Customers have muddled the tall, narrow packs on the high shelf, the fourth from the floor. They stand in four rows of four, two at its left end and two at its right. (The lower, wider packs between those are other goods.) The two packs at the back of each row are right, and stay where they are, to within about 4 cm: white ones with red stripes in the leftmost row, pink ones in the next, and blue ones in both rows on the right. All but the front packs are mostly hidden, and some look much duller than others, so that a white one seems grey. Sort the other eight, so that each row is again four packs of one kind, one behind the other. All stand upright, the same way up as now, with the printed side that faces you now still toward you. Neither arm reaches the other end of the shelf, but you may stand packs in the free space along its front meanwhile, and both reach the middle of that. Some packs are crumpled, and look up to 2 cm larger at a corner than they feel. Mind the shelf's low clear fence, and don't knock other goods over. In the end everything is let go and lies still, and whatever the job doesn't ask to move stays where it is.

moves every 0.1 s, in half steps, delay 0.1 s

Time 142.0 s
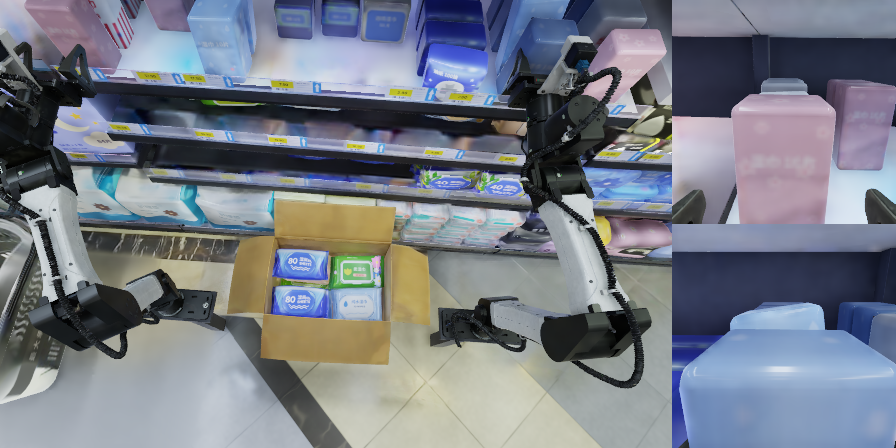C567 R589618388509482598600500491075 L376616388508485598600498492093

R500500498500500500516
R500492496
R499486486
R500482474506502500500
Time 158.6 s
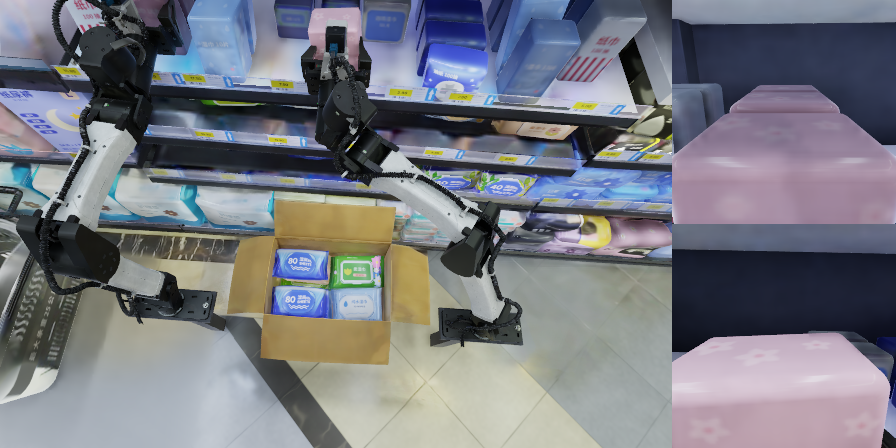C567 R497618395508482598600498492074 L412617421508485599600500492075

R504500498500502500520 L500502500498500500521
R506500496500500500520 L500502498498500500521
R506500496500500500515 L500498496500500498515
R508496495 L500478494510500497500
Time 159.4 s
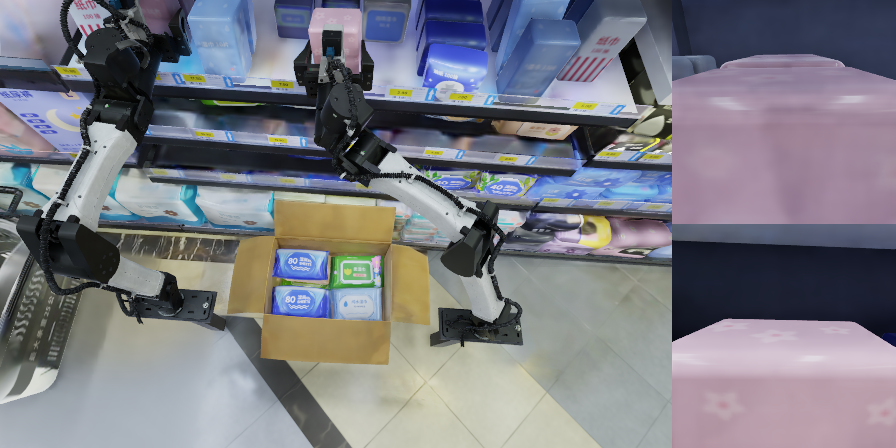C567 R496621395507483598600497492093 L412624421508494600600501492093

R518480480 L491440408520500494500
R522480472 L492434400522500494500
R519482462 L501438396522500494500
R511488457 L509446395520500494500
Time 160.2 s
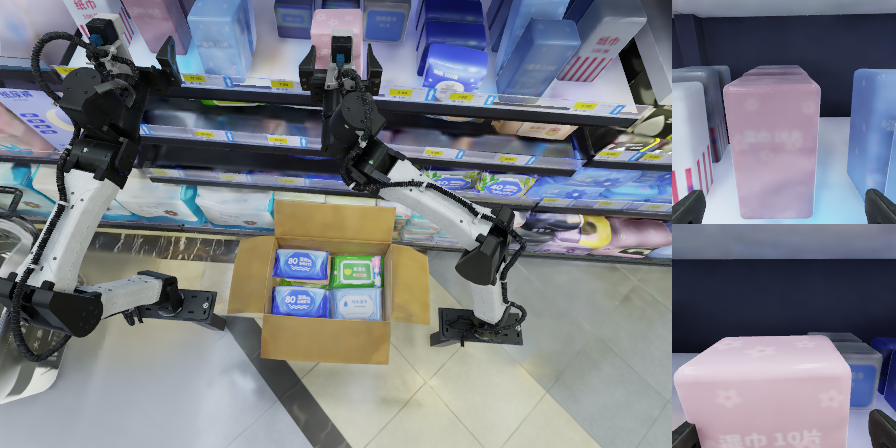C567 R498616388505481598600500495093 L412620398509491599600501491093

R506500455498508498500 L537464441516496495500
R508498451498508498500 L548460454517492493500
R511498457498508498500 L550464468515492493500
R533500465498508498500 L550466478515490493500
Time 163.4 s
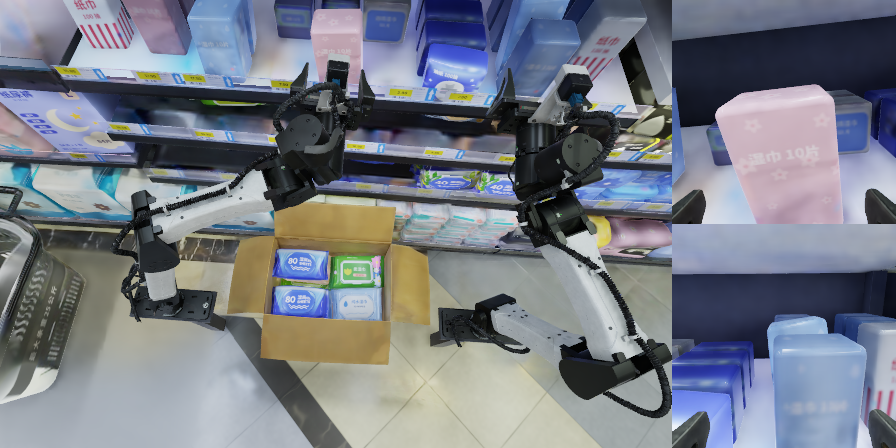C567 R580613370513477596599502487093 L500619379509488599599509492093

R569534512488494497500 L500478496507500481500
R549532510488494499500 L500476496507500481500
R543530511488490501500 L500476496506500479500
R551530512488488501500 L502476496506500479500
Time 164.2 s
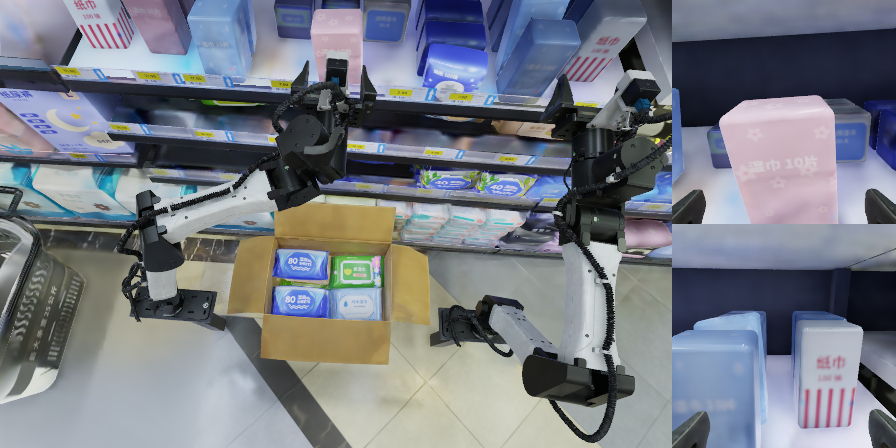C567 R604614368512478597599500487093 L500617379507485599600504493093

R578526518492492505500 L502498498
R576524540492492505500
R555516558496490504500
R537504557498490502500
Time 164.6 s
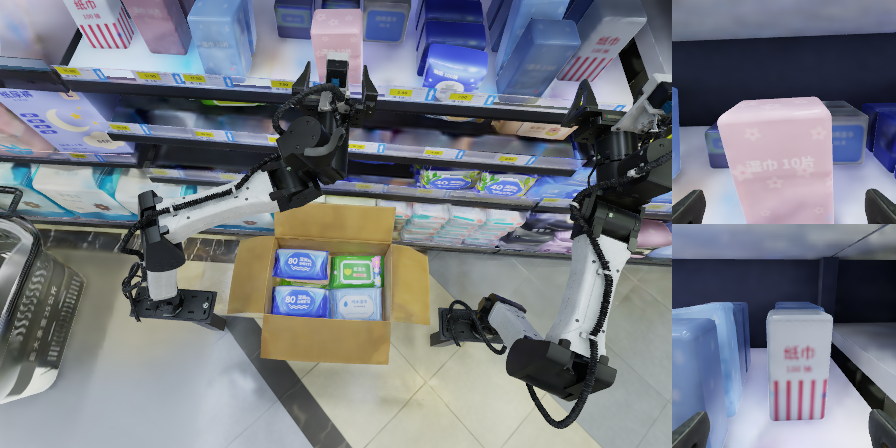C567 R616618370512483598599501488093 L501617379507485599600502493093

R524486550504494500500
R517468539510498497500
R513466537510500497500
R513474537508500499500
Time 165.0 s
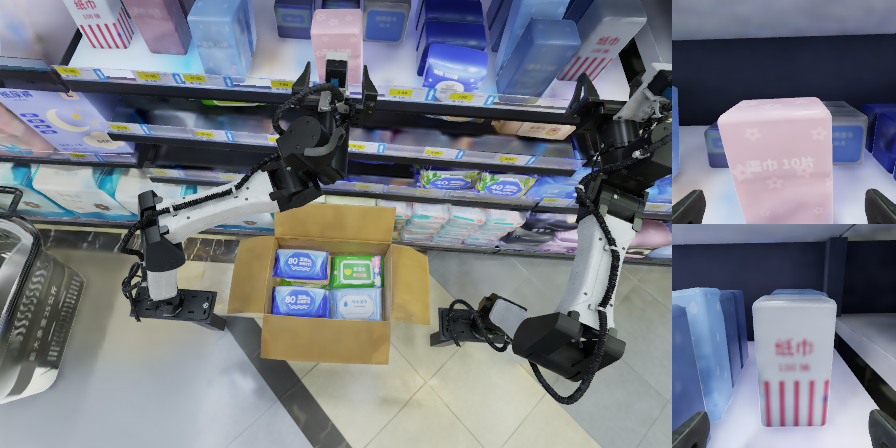C567 R619620377508485599600502492093 L501617379507485599600502493093

R515480535506502500500
R513484531
R509484531
R509482531
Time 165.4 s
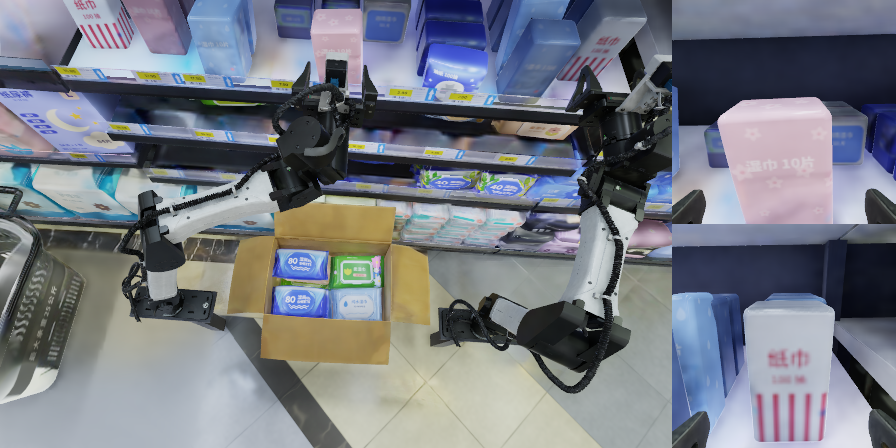C567 R621620380508485598600502492093 L501617379507485599600501493093

R511482531
R510484527
R510486521504504500500
R509486517504504500500
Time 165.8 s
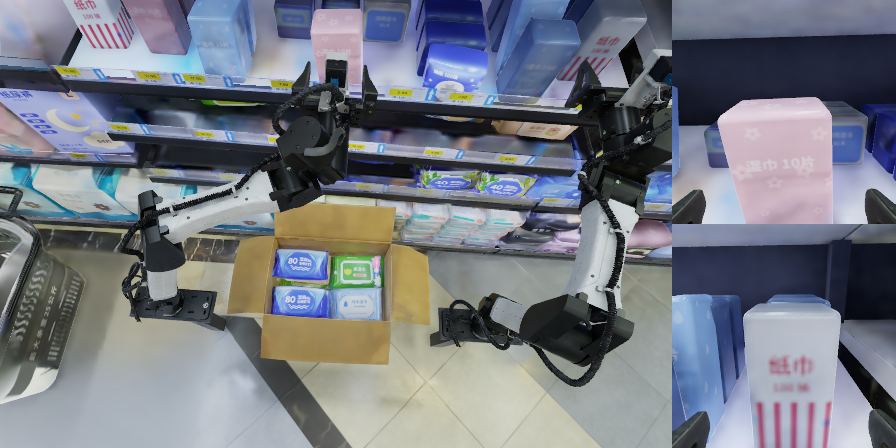C567 R620620383507484599600502493093 L501617379507485599600501493093

R509484515504504500500
R511486515504504500500
R511488515504504500500
R509492513
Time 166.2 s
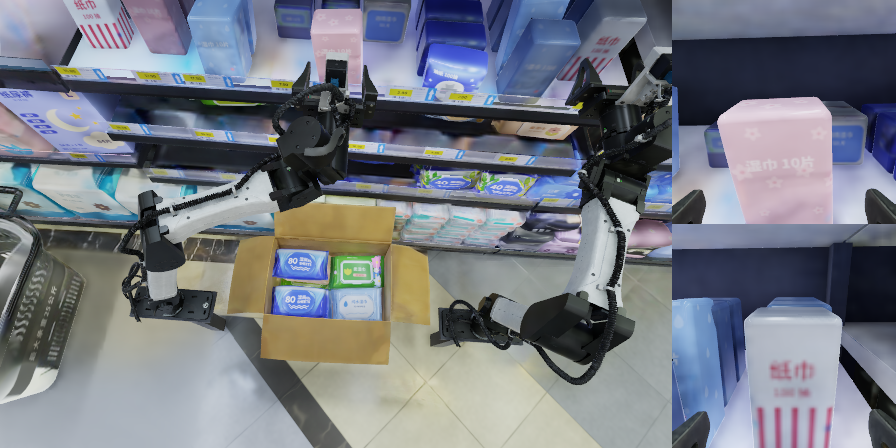C567 R620619383506484598600501494093 L501617379507485599600502493093

R507494507
R506494502
R506494498
R504498500
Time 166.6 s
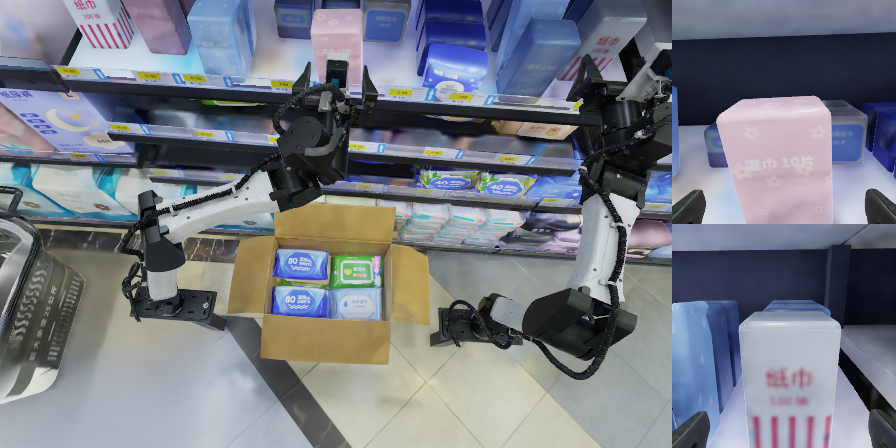C567 R621618385507483598600501493093 L501617379507485599600502493093

hold
hold
hold
hold
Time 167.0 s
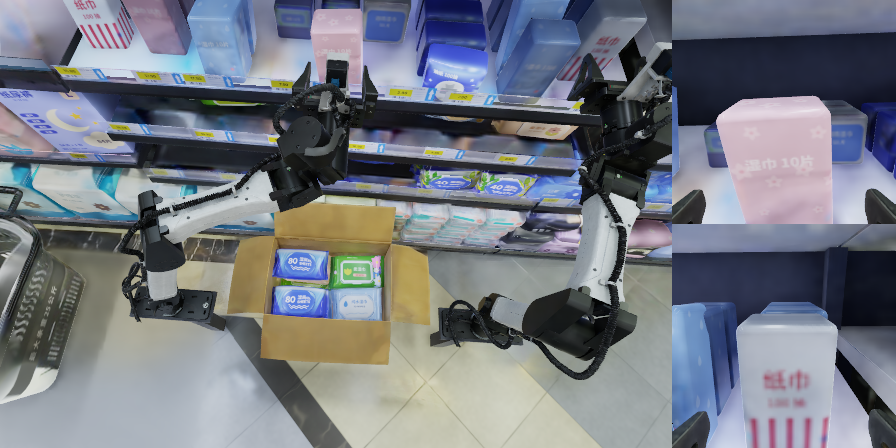C567 R622618385508482598600501492093 L501617379508485599600502493093

R501504514 L503500510
R502506528 L506502520
R504506544 L505502538
R502506552 L508504552
R501502534 L512516549
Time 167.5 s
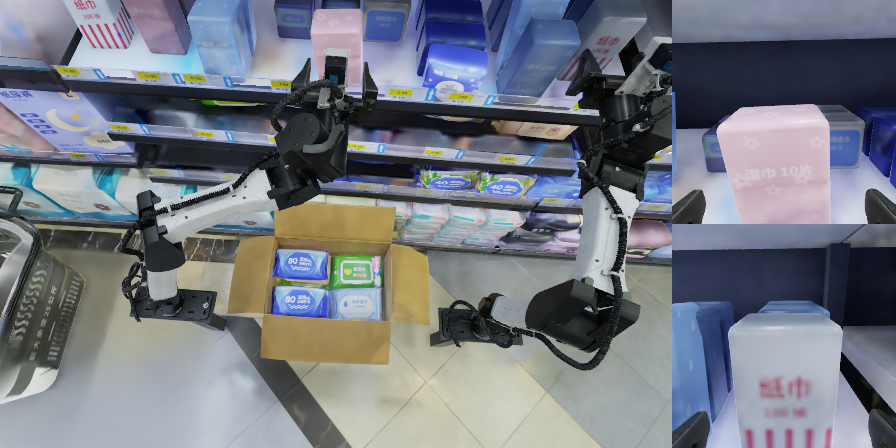C567 R622618390508483598600502492093 L500614380509484598600500491093

R499498514 L519532539498498506500
R498494500 L528542524497500508500
R498492498 L528540518497500508500
R496494498 L525536516497500506500
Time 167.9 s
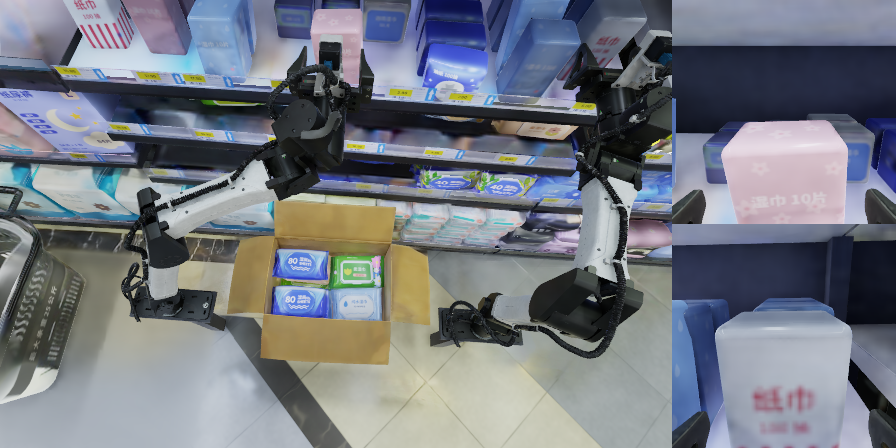C567 R623619393508483598600502492093 L499613383508483598600499492093

R496496498 L523534514497500506500
R499500510 L519530512
R500500520 L509516509
R503500536 L499502516
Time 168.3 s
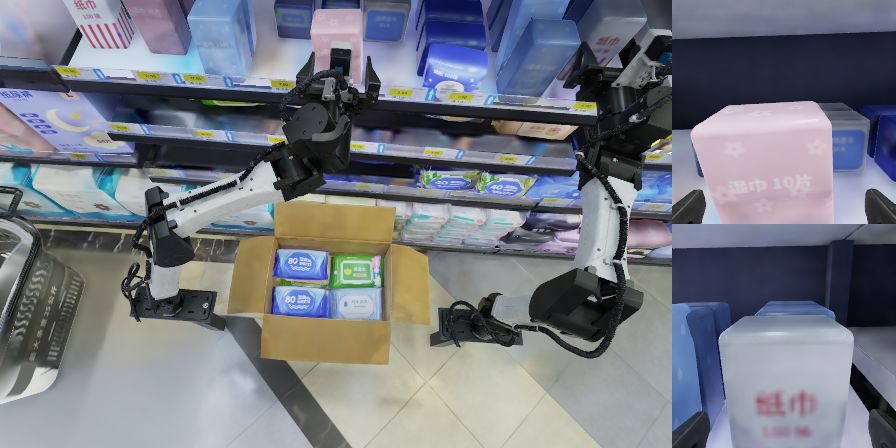C567 R622618393508482598600502492093 L503618385509485598600503491093

R504506548 L496494524
R506510550 L497494534
R506510544 L501500536
R505506534 L505504532
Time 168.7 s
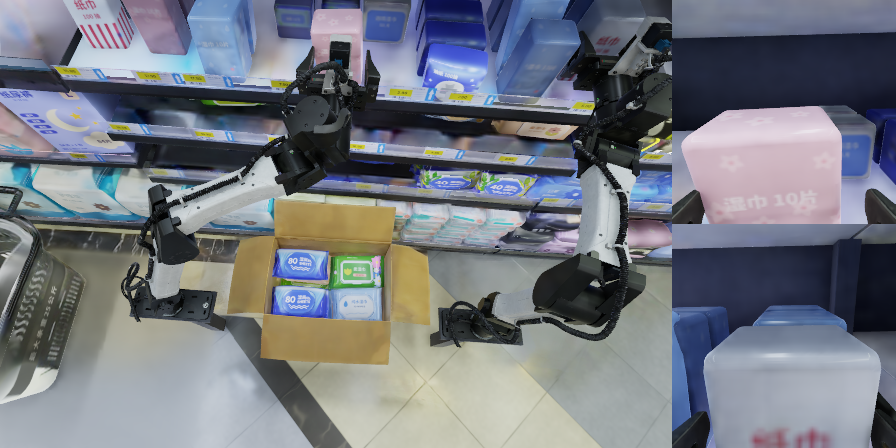C567 R622618400508482598600502493093 L502617389508484598600501492093

R504504522 L506504520
R503504512 L503502516
R502506506 L501500514
R502506506 L501498518
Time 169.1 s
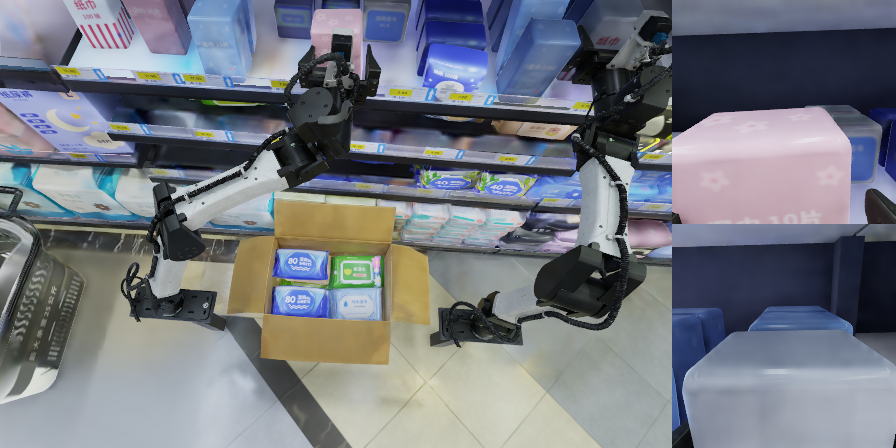C567 R622618403508482598600503492093 L503618392508485598600502492093

R502506506 L500500520
R502508506 L502502520
R502508506 L501504516
R502506504 L501502510
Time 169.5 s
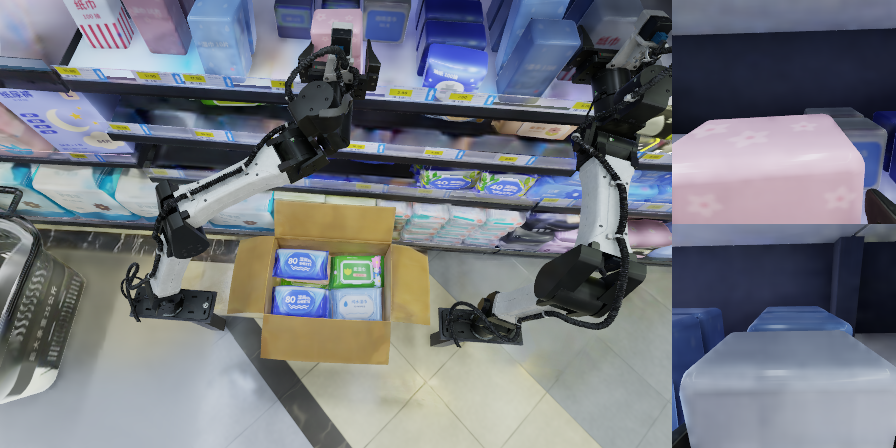C567 R623618403508482598600502492093 L503617395508485598600502492093

R500504502 L500500504
hold
hold
hold
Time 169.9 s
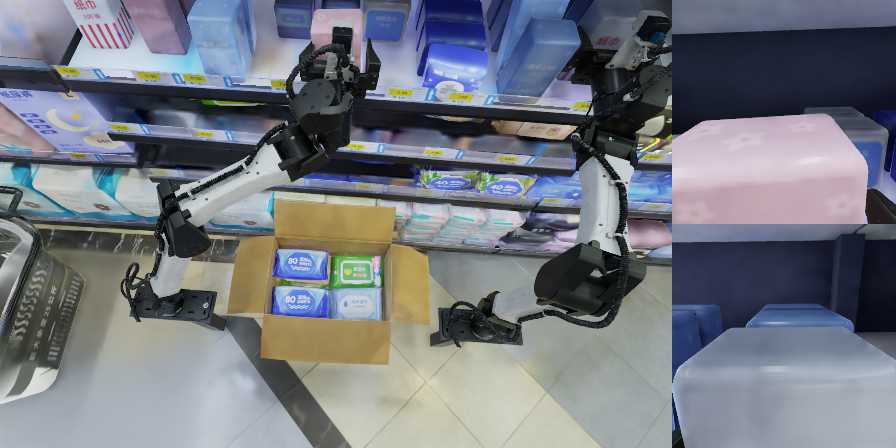C567 R623618404508482598600501492093 L503618396509485598600502492093

hold
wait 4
R500500498500500502493 L498498500500498498493
R500498498500500502493 L498496498500500498493
R500498496500500502486 L498498498500500500486
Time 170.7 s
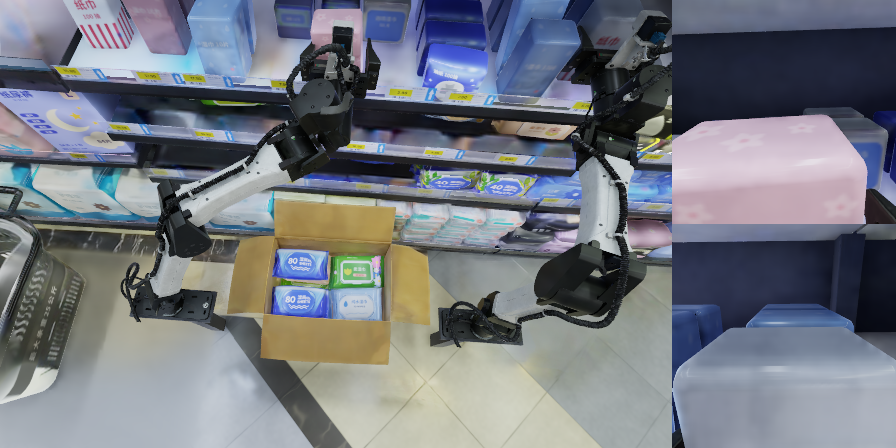C567 R623618404508482598600501492091 L503618396509485598600502492092

R500498496500500502486 L498498496500498500486
R499478492502500502486 L490482497502500500486
R499460488506500502486 L480466496504500500486
R497424462518500501486 L461426491512500499486
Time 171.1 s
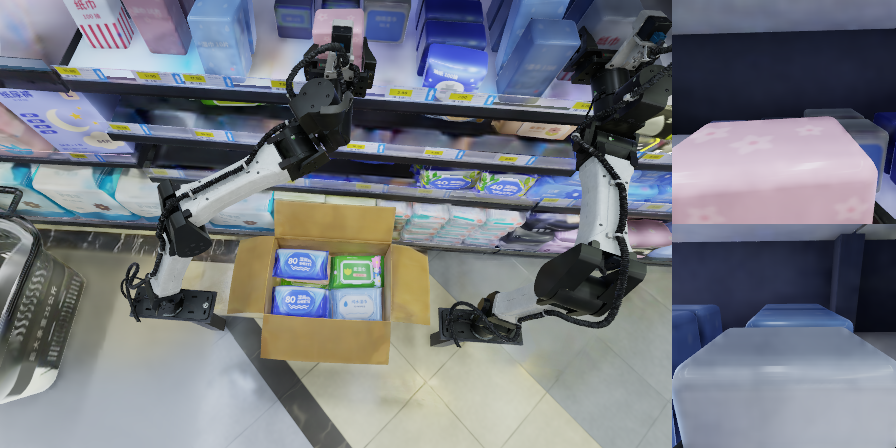C567 R623618404508483598600502492076 L503617396509485598600502492077

R495388438530500498486 L447386484518500499486
R492368404530500498486 L434362477524500496486
R488372407530500498493 L444376473521502492493
R487384413528500496493 L462414475515502493493
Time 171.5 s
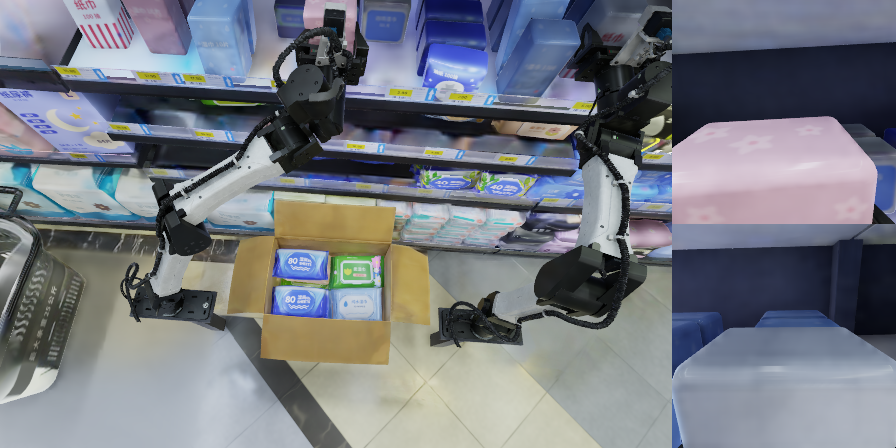C567 R623615402509482598600503492073 L499609397507481598600504493074

R484378397526498496493 L462412471518504495493
R483400389520498496490 L451412464518504495490
R482414375516498499490 L440414457517504493490
R476422378516496497490 L434420453515504491490
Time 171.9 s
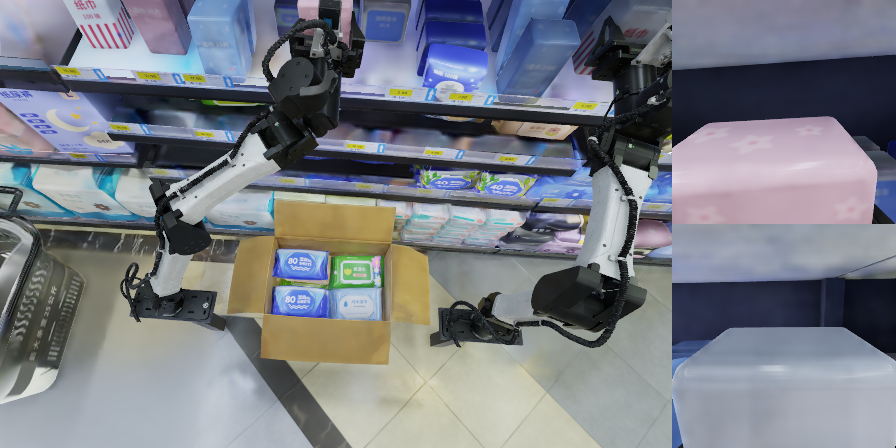C567 R623604392511476597599503489073 L498606397508479598600507493074

R462444383514494497490 L421412446517502485490
R459476393508492499490 L409400437518502478490
R470502428502492502490 L413396441520502474490
R472508432500494504490 L413398439520504474490
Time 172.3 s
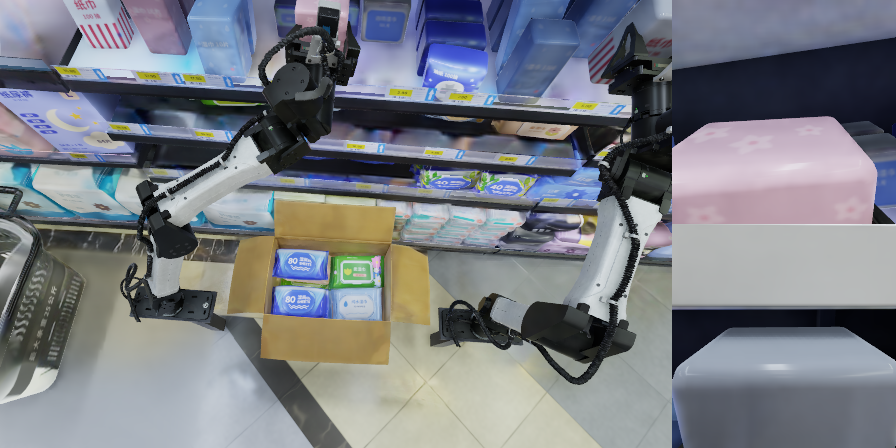C567 R619596375510470595599501489072 L495608395510482598599512493074

R460508431500494502490 L406404433520504474490
R443512422 L398416426516504479490
R448500430504496500490 L408416431516502479490
R432492449508496499490 L404412428518502476490
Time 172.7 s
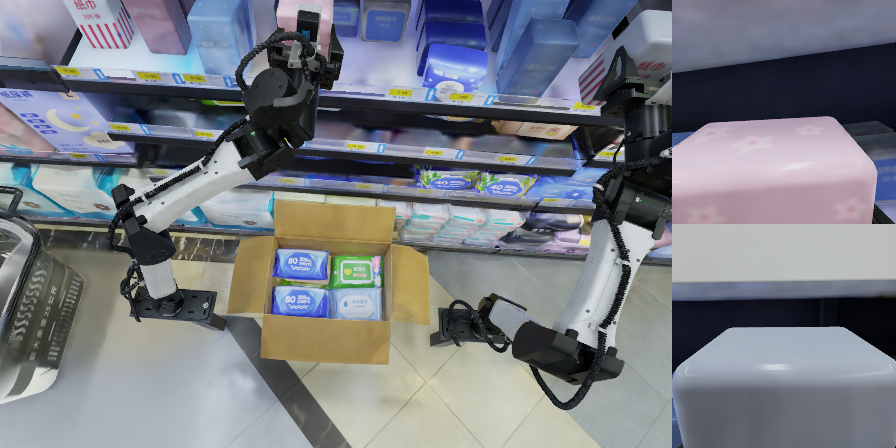C567 R614599367509473596600502491072 L488606391509481598599512493074

R425492472506500500490 L400418426518502474490
R425504488 L398432426516502479490
R433506489502510500490 L392434427516502477490
R441502487504516500490 L388434427516502477490
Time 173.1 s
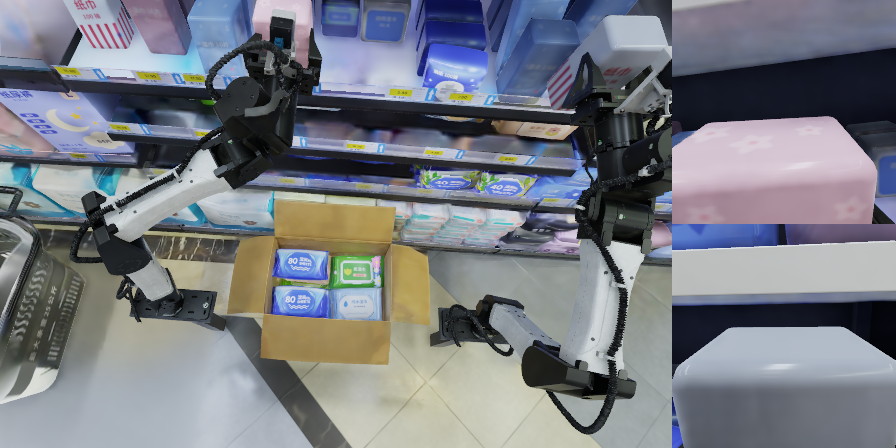C567 R598599364502472596600502499072 L479605386509480598599512493074

R441496485506518500490 L386438427516502477490
R468490481506518500490 L405438438516502477490
R474488482508520499490 L398440452516502477490
R467488487508520499490 L389446465514502479490
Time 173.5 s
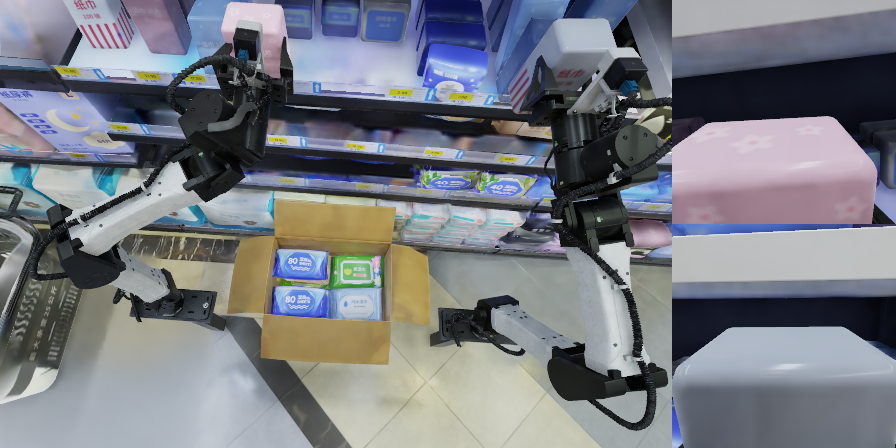C567 R584600365499473596600501501072 L470604381509479597599510493074

R443488491508514501490 L377454472513504483490
R457486495510512501490 L393452473513504483490
R466482497512514503490 L397454470513506483490
R463474493514514505490 L405462470513510485490
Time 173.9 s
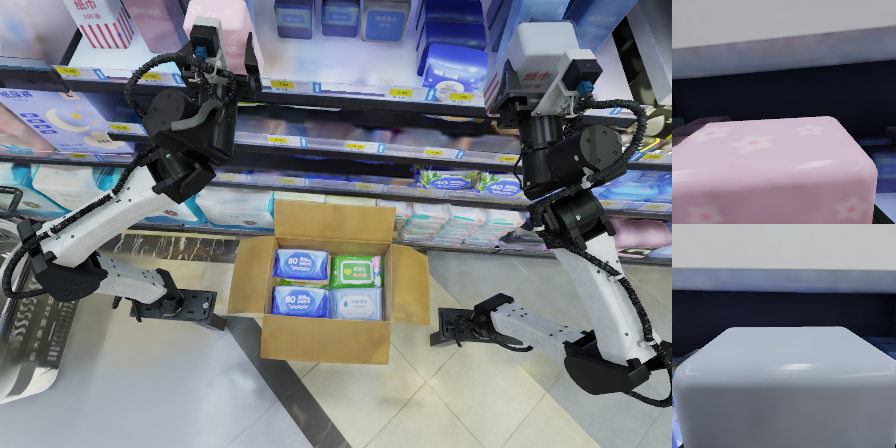C567 R572602365502476597600498498072 L455602380505477597600507496074

R445472490515512507490 L398474476511510489490
R457472489514508505490 L414474475509508489490
R461470491515510507490 L417468471511510489490
R463462489515510509490 L417468469513512489490
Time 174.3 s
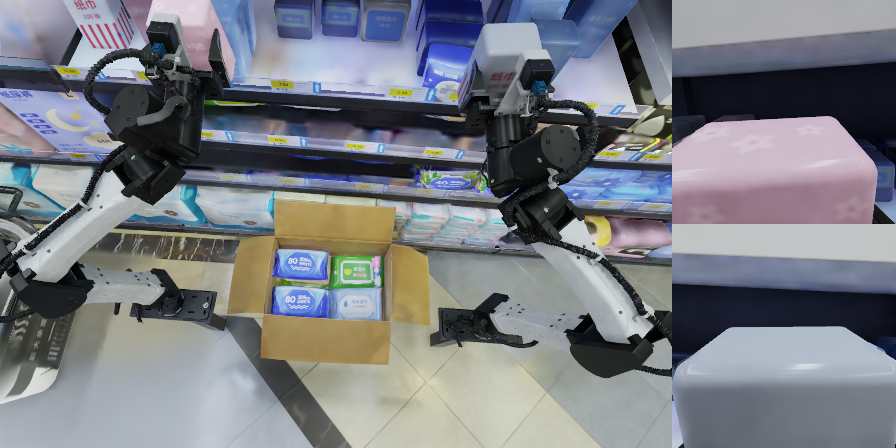C567 R560604367503476597600495496072 L442602382504478597600506497074

R447458486517508511490 L406476474511510491490
R459458487515504511490 L419472468511510489490
R463458487515506511490 L435468467513512489490
R463454487515506513490 L444468473515514489490
